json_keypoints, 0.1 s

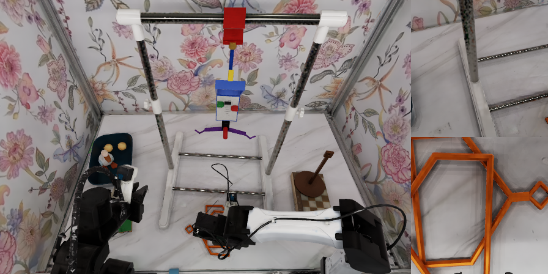R 134 -14 86, 34 -2 -94, -9 -100 -1, 30. L 207 243 254, 85 -31 -43, -34 -94 0, 26. Camera -129 59 887, 64 0 -77, -1 -100 0
{"right": {"points": [93.9, -11.4, 199.4, 136.6, 10.8, 86.6, 132.2, -39.5, 86.4]}, "left": {"points": [105.0, 279.5, 305.5, 199.1, 220.8, 254.1, 214.8, 264.4, 253.9]}}

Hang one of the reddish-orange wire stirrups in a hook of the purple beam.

{"right": {"points": [104.0, -16.9, 168.2, 146.8, 3.1, 55.2, 141.6, -46.4, 55.4]}, "left": {"points": [105.0, 279.5, 305.5, 199.2, 221.0, 254.1, 214.7, 264.1, 254.0]}}
